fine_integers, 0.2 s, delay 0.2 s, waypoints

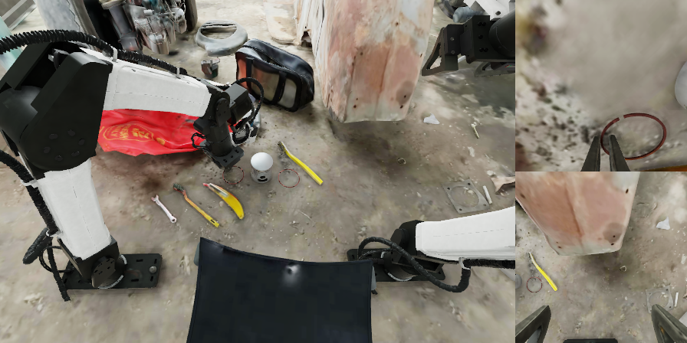R 272 -358 312, 47 0 -88, -2 -100 -1, 93. L 269 75 14, 1 -6 -100, -73 -69 4, 9. Camera -94 4 560, 53 -2 -84, -2 -100 1
27186,-35824,31163,-30440,343,-7555,9321,26887,7542,1361,28361,-12208,477,905

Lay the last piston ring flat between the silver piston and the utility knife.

27161,-35855,31116,-30443,354,-7574,9400,26932,14222,10992,29083,-10797,1416,2540
